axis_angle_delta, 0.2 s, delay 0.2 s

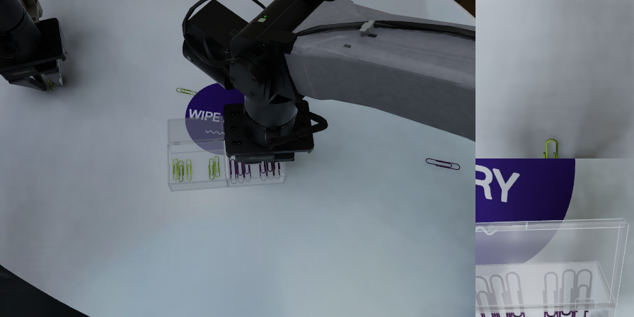R 263 -29 36, -1 -1 -100, 2 -100 1, 14. L 407 288 14, -2 1 -100, 23 -97 -1, 22. Camera 55 18 567, 36 -2 -93, -4 -100 0

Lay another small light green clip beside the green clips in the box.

right position: 0.0 0.0 1.3; rotation: -0.98 -0.18 -0.09 0.3; gripper: 1.4
left position: 0.1 0.1 -0.4; rotation: 0.39 -0.89 -0.25 0.1; gripper: 0.3
